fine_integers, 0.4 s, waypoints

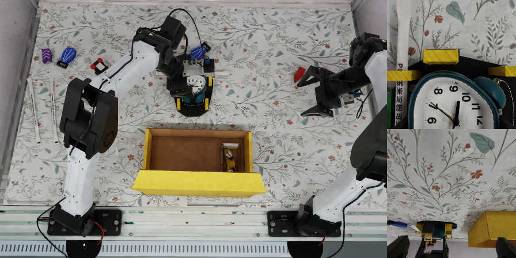R 340 -309 101, 0 52 -86, -100 0 0, 91. L 410 13 48, -2 -49 -87, -100 0 2, 72. Camera -6 11 867, 31 -1 -95, 1 -100 1
33963,-30865,10125,-19132,19145,5337,9054,41003,1251,4841,19288,-19254,4886,7225

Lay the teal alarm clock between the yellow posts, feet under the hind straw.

33965,-30767,10204,-19135,19172,5282,9100,41499,1432,4844,19431,-19357,5105,6216
